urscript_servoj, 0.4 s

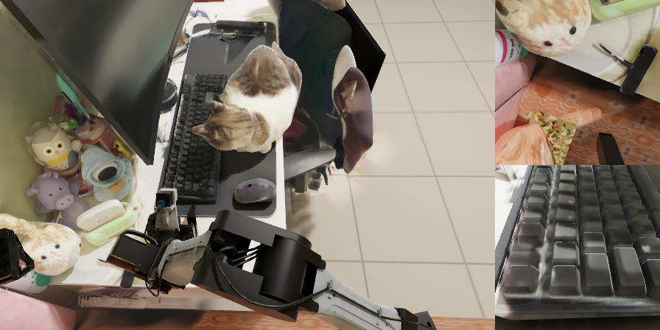R joints 63 137 83 -3 62 56, 357 135 18, 90 -18 -40, -21 -98 -3, 59. L joints 34 75 79 -85 5 24, 200 351 228, 19 3 -98, 18 -98 0, 36. Camera 13 -4 695, 54 -5 -84, -17 -98 -5
servoj([1.0942, 2.3994, 1.4542, -0.0577, 1.0875, 0.9709]) # right
rq_move(96) # right
servoj([0.6003, 1.3023, 1.3851, -1.4750, 0.0811, 0.4106]) # left
rq_move(157) # left

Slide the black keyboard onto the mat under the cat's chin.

servoj([1.0448, 2.4033, 1.4440, -0.0216, 1.0587, 0.9310]) # right
rq_move(93) # right
